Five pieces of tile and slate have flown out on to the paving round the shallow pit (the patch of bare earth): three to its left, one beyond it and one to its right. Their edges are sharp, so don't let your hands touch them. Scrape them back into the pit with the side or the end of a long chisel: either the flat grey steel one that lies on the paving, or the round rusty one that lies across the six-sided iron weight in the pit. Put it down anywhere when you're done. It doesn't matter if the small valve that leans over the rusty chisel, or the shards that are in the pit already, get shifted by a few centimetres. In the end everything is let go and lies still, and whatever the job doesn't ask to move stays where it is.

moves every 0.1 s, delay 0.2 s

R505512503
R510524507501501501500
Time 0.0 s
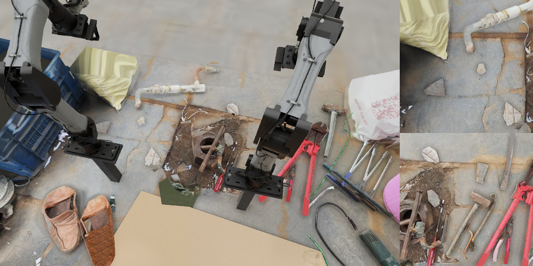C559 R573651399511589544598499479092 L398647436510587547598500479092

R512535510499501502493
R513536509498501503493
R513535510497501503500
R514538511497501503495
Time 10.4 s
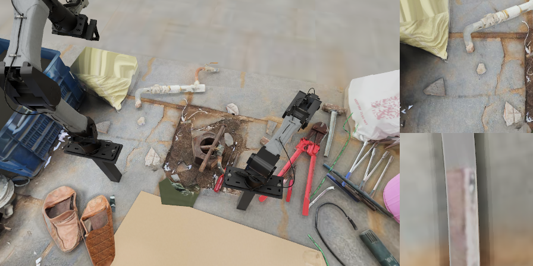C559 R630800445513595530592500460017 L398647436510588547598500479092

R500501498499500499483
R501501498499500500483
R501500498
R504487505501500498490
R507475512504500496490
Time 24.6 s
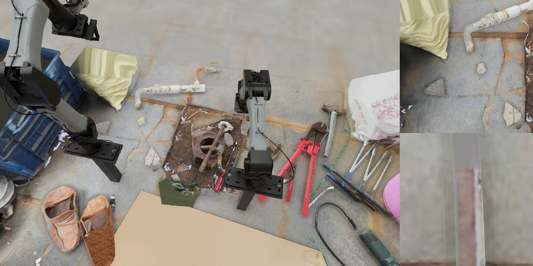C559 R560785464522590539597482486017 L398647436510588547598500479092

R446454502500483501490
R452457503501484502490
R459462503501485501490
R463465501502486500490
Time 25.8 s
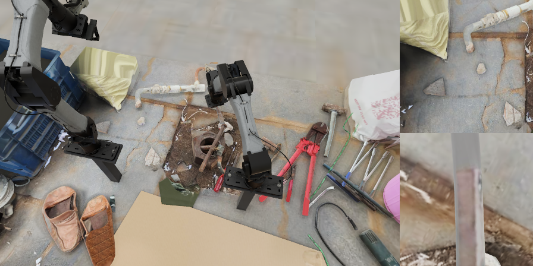C559 R515773458502592538594485531017 L398647436510588547598500479092

R462497494502485500490
R460496495502485500490
R458498494502484500490
R457500492501484500490
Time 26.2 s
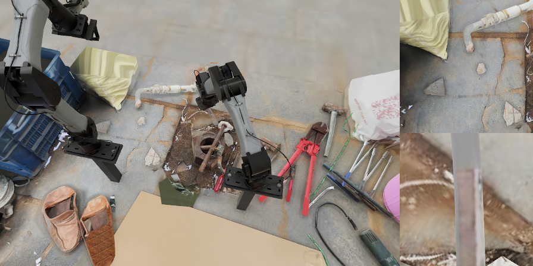C559 R504773456498592539589484542017 L398647436510588547598500479092

R458504489500484500490
R459507486499484500490
R460508485499484500490
R460507485500483500490
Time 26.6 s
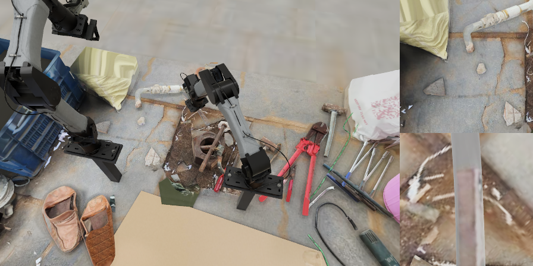C559 R489773453492592539582484555017 L398647436510588547598500479092

R459506485501483500490
R459506483501483500490
R460507482501483500490
R461508481500484501490
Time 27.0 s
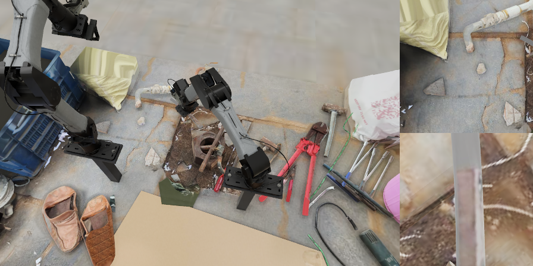C559 R476776447486592537572484567017 L398647436510588547598500479092

R462509480501484501490
R462509479501484501490
R461509479502484501490
R461509479502484502490
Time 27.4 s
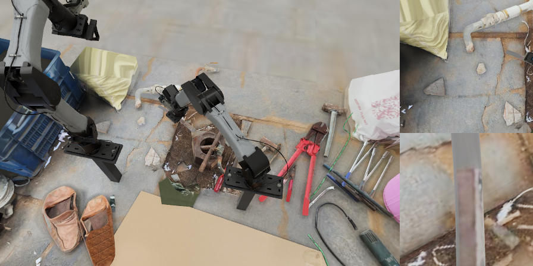C559 R464779440481592535561484577017 L398647436510588547598500479092

R462508478502484502490
R464509477501485502490
R465510476501485502490
R468510477500485501490
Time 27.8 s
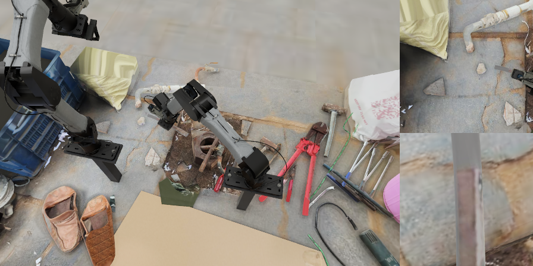C559 R452782432476592532549483585017 L398647436510588547598500479092

R477507483500488501490
R481508488500490502490
R485510492500492502490
R487512493500493502490
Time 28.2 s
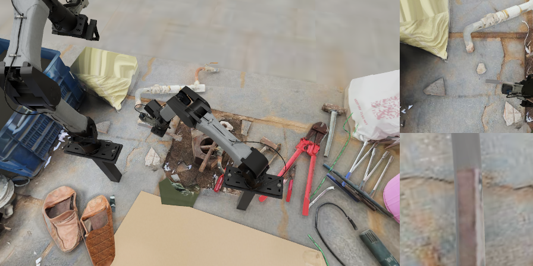C559 R443785425472592529539484591017 L398647436510588547598500479092

R488511492500493502490
R490507494500494502490
R491503498501495502490
R491502501501496503490
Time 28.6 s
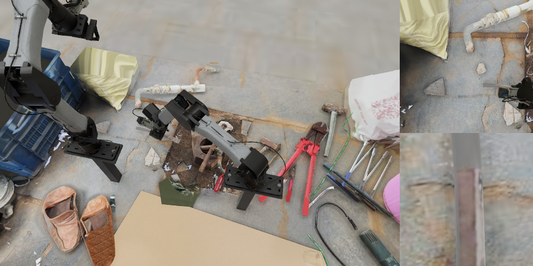C559 R441790422471592527535484592017 L398647436510588547598500479092

R496501503501498502490
R500502502501499500490
R504502502501500498490
R506503502501501497490
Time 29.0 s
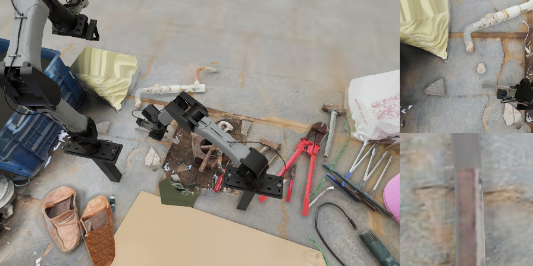C559 R440790422470592527535484592017 L398647436510588547598500479092

R506502502501501497490
R504501503
R502501503
R501500503
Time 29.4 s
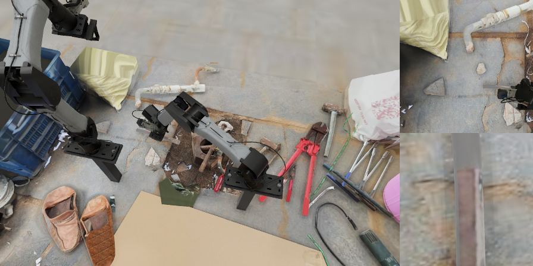C559 R441791422472592527535484592017 L398647436510588547598500479092

R501500503
R501501503
R501500503
R501500503
R501500502
R501500502
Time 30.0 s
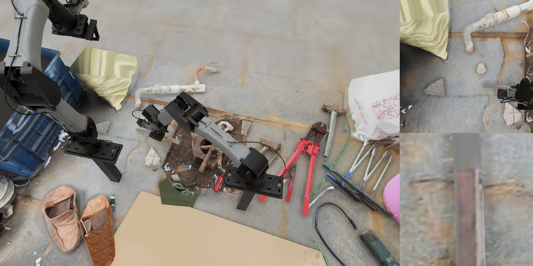C559 R441791422473592527535484592017 L398647436510588547598500479092

R502501502
R501500502
R501500502
R501500503
R505490512503501501490
R508479521504502502490
R515471526503503503490
R520463531503503504490
R524453539504504505490
R522445545506504506490
R520444543506503506490
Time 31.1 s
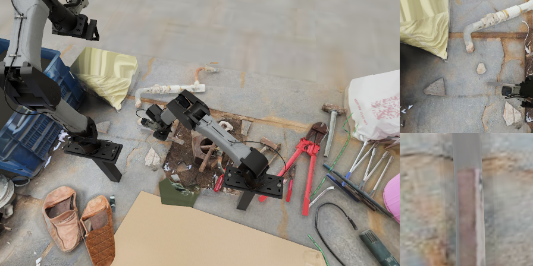C559 R450791425476594526539484591017 L398647436510588547598500479092

R521449539505503506490
R525456535504503505490
R530462533504503504490
R533465532504503504490
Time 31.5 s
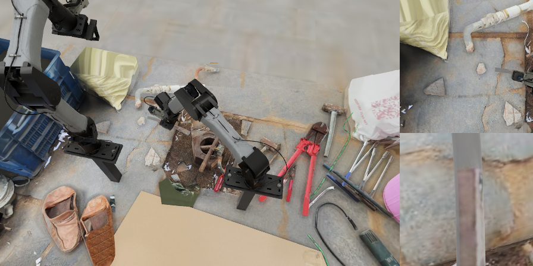C559 R457781436476592530545483588017 L398647436510588547598500479092

R534465532504503504490
R534466533504503504490
R534466533505503504490
R535468531505503504490
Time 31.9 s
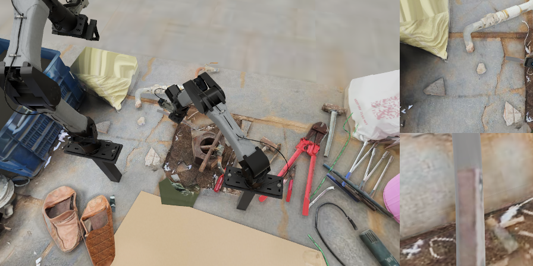C559 R470778443478592531551483585017 L398647436510588547598500479092

R536470529505503504490
R536471529504503503490
R536471529504503503490
R536469530504503503490
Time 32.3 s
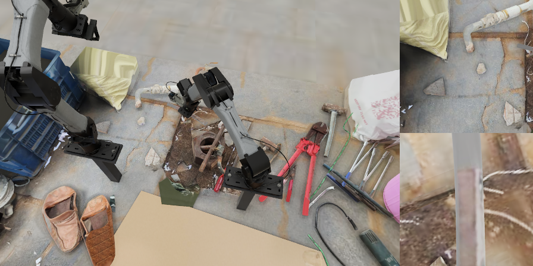C559 R483776450480592533556483581017 L398647436510588547598500479092

R535466532505503504490
R533463535506503504490
R533469533506502503490
R533475531505502503490
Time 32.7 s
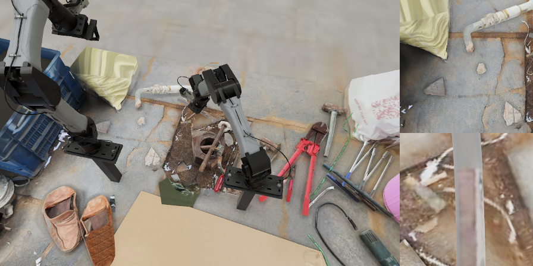C559 R497776456483593533562484577017 L398647436510588547598500479092

R533480529505502503490
R535487525504502502490
R538490524505503500490
R540492524505503499490
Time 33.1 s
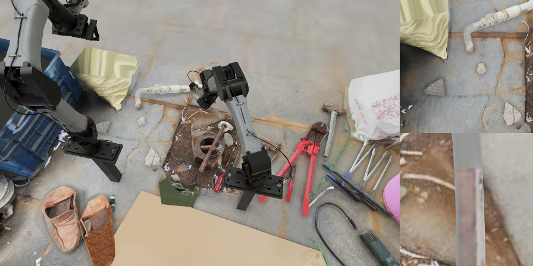C559 R507774462485592536566483573017 L398647436510588547598500479092

R542495524506503498490
R544499523506504497490
R547504520506504496490
R549508518506504495490
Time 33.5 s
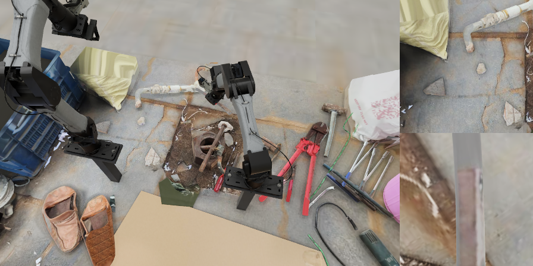C559 R520773469488591541570479568017 L398647436510588547598500479092

R550509517506504494490
R550509516506504494490
R550509516507504494490
R550510516508504494490
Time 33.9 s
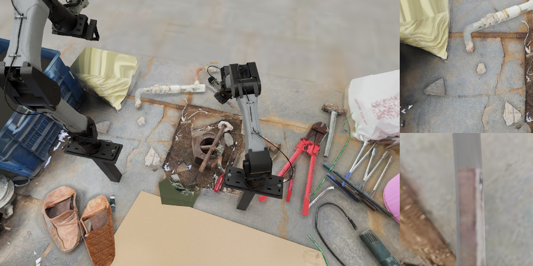C559 R531776472493589544573474564017 L398647436510588547598500479092

R550511515508504493490
R551512514507504493490
R550512513507504493490
R550510514507503493490
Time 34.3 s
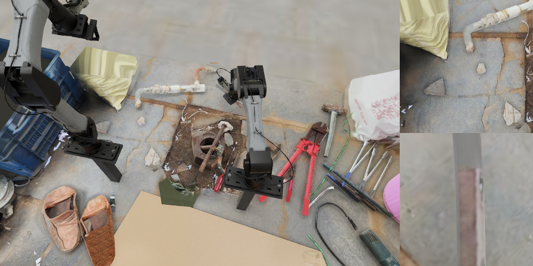C559 R547781477500586551575466557017 L398647436510588547598500479092

R547508513507503493490
R538504511506502494490
R529507509506501495490
R522509508505500496490
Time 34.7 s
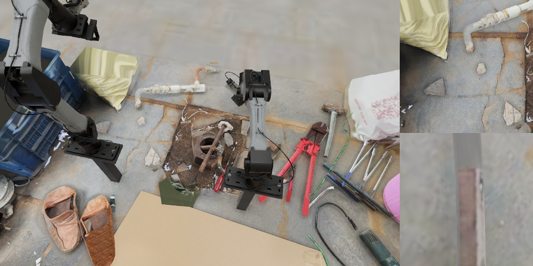C559 R557785479505584555575461553017 L398647436510588547598500479092

R519511507505500497490
R518510504504500497490
R515505504503501498490
R512501505503500498490
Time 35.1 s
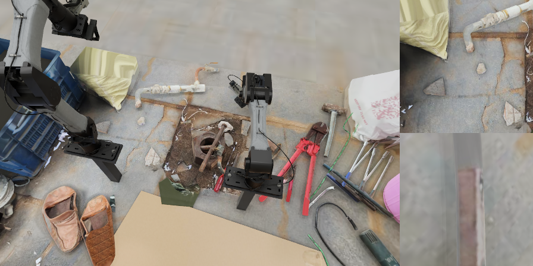C559 R560790480507582557575458552017 L398647436510588547598500479092

R507497506503500498490
R505496505
R502497504502500499490
R500498503501500499490
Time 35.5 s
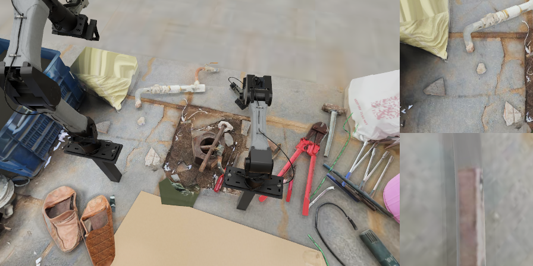C559 R561791480507582557575458551017 L398647436510588547598500479092

R499498502
R501498502
R502498502
R502498502
R502498502
R502498502
R502499502
R501498502
R501499502
R501499502
R501499502
R501498502
R500498502
R500499502
R498508495505498505490
R497518489509496509490
R489518483509495510490
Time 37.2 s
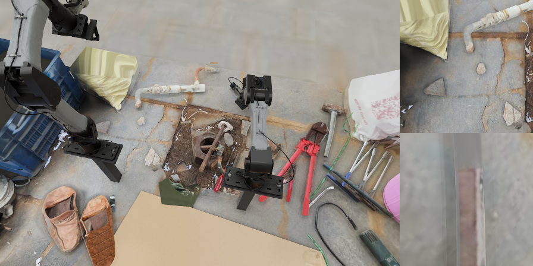C559 R561790482507578562575454549017 L398647436510588547598500479092

R480518476505494511490
R479509476504496509490
R477496483505496508490
R479495480506497508490
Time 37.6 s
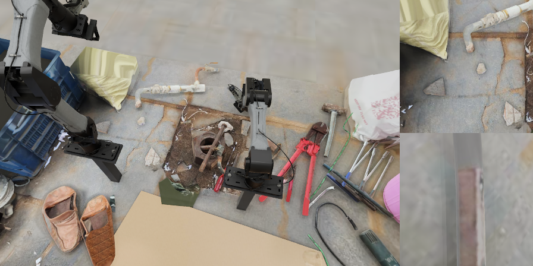C559 R557793478500572569576455547017 L398647436510588547598500479092

R474498475505497510490
R474506470502497511490
R475513467500497511490
R480508473501498510490
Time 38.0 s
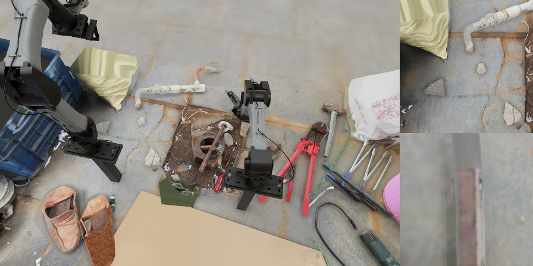C559 R553794472497567575577454544017 L398647436510588547598500479092

R481507473500498510490
R485497481496497509490
R489487490493496507490
R490475495488495507490
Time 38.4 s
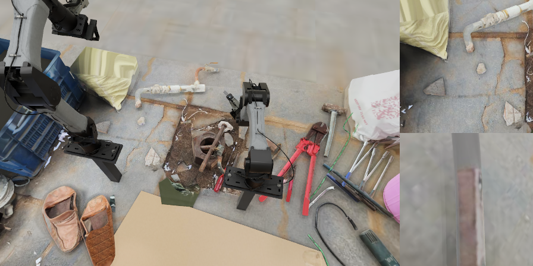C559 R551792469496561579579453540017 L398647436510588547598500479092

R492458505488495506490
R485443519494496505490
R478433532501496504490
R469435531503496503490
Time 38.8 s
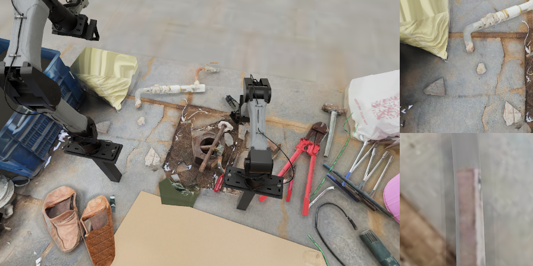C559 R549792463491577563580468551017 L398647436510588547598500479092

R464444525501496502490
R462451520500496502490
R464452519500496501490
R464450520501496502490
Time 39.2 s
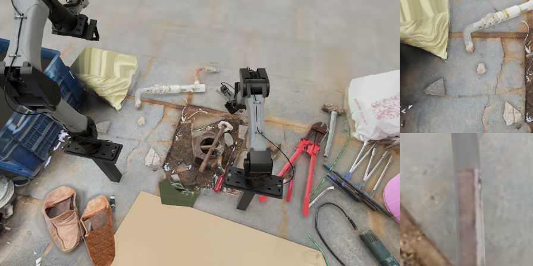C559 R538782467487581557577472557017 L398647436510588547598500479092

R462448521503496502490
R459450519504496502490
R457454515504495502490
R456460511504495502490
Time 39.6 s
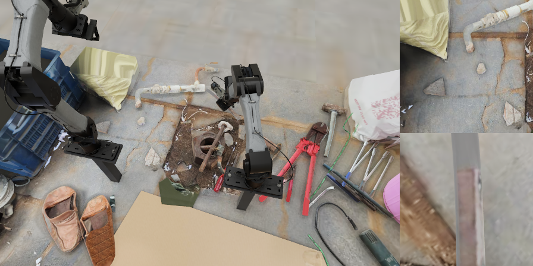C559 R524776466484585551573476564017 L398647436510588547598500479092

R456464507504495503490
R459470502504495503490
R461474499503495502490
R465482494502496502490
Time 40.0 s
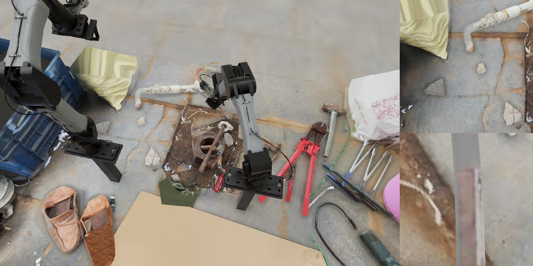C559 R510775463480586548569478569017 L398647436510588547598500479092

R468490490501496501490
R468494489501496501490
R468497488501496501490
R465496489502496501490
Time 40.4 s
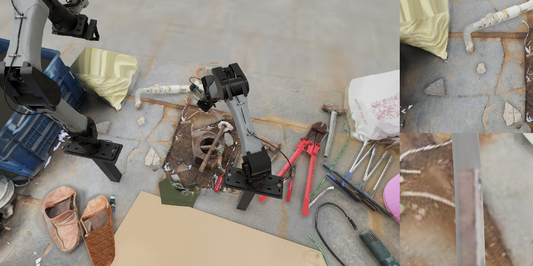C559 R500775460477586546565478573017 L398647436510588547598500479092

R462496490502495502490
R461498488501495501490
R461501487501495501490
R461503487501495501490
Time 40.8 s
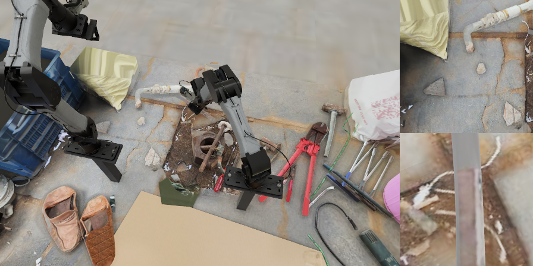C559 R485774455473585545560478577017 L398647436510588547598500479092

R463506483500495501490
R464508481500495501490
R465507481500495501490
R465507481501495501490
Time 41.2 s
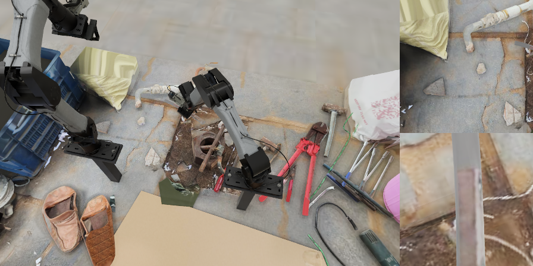C559 R472776448470585543554478581017 L398647436510588547598500479092

R465507481501494501490
R465508480501494501490
R466509479501494501490
R468510477501495501490
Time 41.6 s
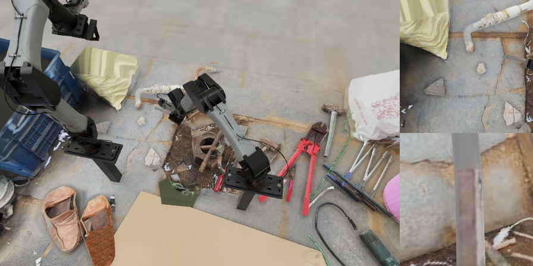C559 R461779441467585541548478585017 L398647436510588547598500479092

R468510476501495501490
R469511476500495501490
R471510478500495501490
R475508482501496501490
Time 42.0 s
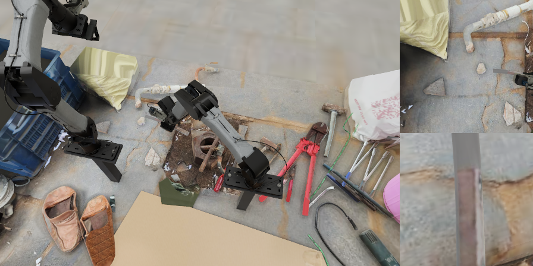C559 R450783432464585538541478588017 L398647436510588547598500479092

R481506486501497501490
R489503493
R492505498
R493507500501500502490
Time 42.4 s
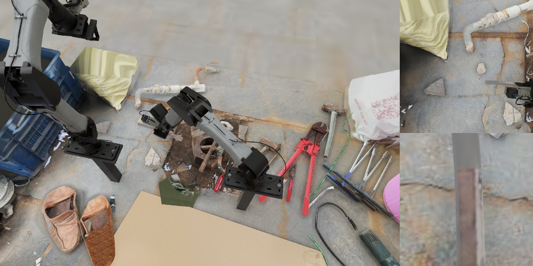C559 R443786425462585536536478591017 L398647436510588547598500479092

R492508500
R493508497501499501490
R493507497
R493505498
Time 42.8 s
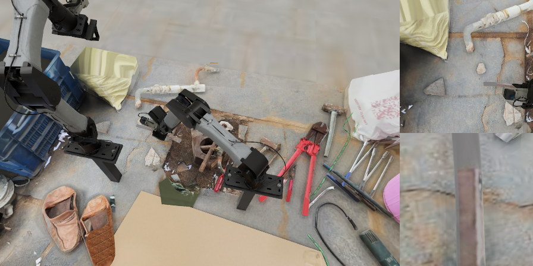C559 R442789424461585536536478591017 L398647436510588547598500479092

R495502501
R496500503
R499501502501500500490
R502502500500500499490
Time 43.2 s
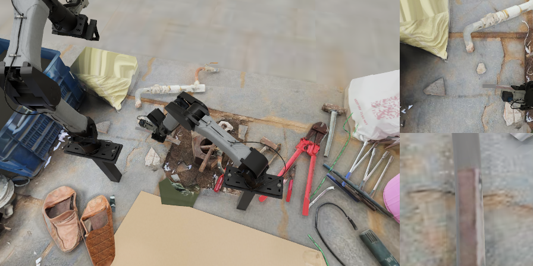C559 R440790423461585536536478591017 L398647436510588547598500479092

R503502499
R502502499
R502502499
R502502499
R502502499
R502502499
R502502499
R502502499
R502502499
R502502499
R501501499
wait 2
R500512499497499501490 L506509497501506500500
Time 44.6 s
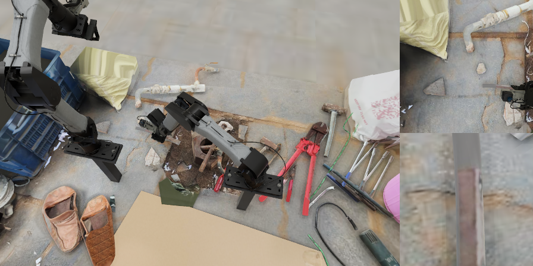C559 R441791423461585536536478591017 L398647436510588547598500479092

R499523497494498502490 L512517494501512500500
R500526498495498502490 L515526492501516501495
R500523497496498502490 L516526492501517501495
R502516496496499501523 L515528493501518502494
R503511496496499500523 L515528494500518502500
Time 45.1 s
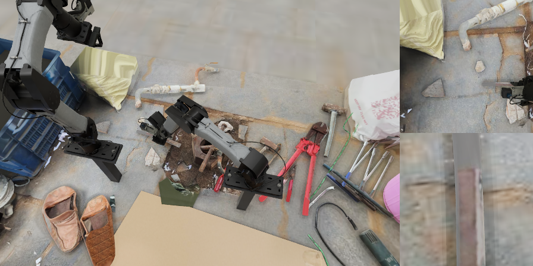C559 R442799421462587533535480592017 L401655435514588545595501469088

R505509494496499500518 L515529493500518502500
R509512491495499499500 L515529494501518502500
R509504491495499499500 L515529493501518502495
R507496492496499499500 L514528493501518502495
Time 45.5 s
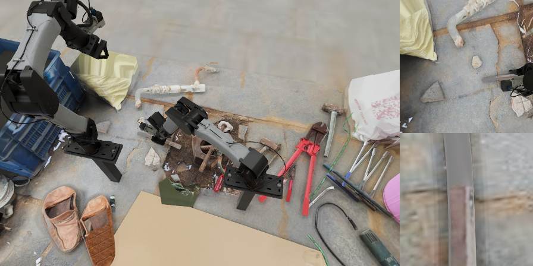C559 R439798423461586534535480592039 L404667434519589541588503453084

R508482493496499499500 L514529493500518501495
R506466494496499500500 L515530494499518501500
R506450503499502502500 L515534494498518501500
R506443511501504503500 L515538495496517501500
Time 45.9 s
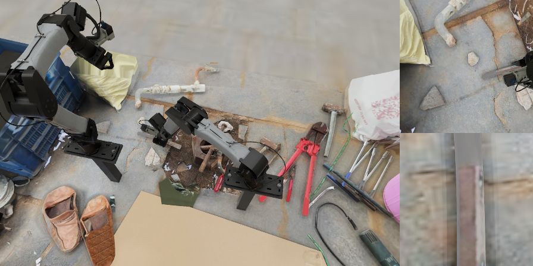C559 R443796420464588531534481592039 L407678433523590536579504439078

R516448511501508503500 L514539494495517502494
R527456510501512502500 L514538494496518502494
R539467506499515502500 L514535493498518501495
R545472505498518502500 L514534492498518501500
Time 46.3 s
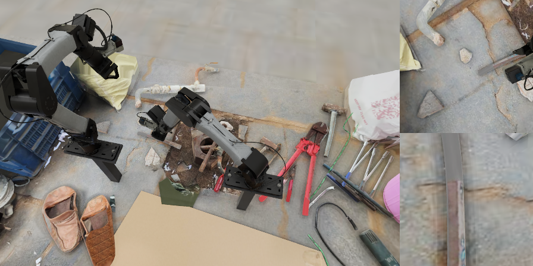C559 R444782422462586534538481591039 L410688432525592530570504429073

R548475504497519502500 L514534491497518501494
R548476504497520503500 L514535491497518501495
R547475504498520503500 L514535491498518501500
R547476503498521503500 L514535491498518501500
